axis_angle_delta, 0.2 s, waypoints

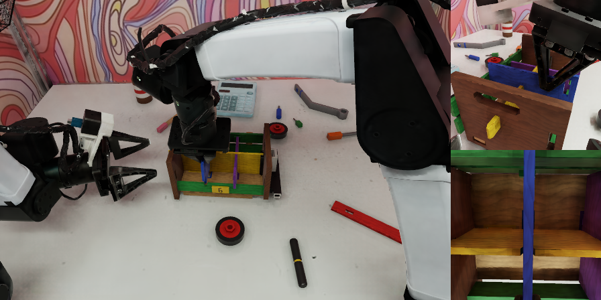R 284 17 95, 25 -2 -97, -8 -100 0, 5. L 278 130 105, 30 -95 -7, -95 -30 0, 87. Camera -127 -34 495, 74 2 -68, 0 -100 -3

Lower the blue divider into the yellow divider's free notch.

right position: -0.2 0.0 -0.6; rotation: -0.61 -0.52 0.59 0.6; gripper: 0.0
left position: 0.0 0.0 0.0; rotation: 0.21 0.88 0.43 0.1; gripper: 8.8
